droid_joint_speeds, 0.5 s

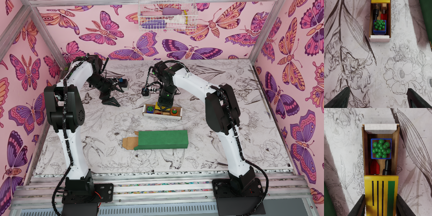R joints 35 129 113 -65 -8 -46, 378 -14 77, 3 20 -98, 99 -15 0, 39. L joints -3 126 107 -74 34 97, 410 192 106, -7 -56 -82, -99 14 -1, 80. Camera -156 9 877, 54 -2 -84, -4 -100 0

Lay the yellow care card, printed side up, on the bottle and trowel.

[0.00, 0.03, -0.06, 0.09, 0.00, 0.00, 0.64, 0.00, 0.00, 0.00, 0.00, 0.00, 0.00, 0.13]
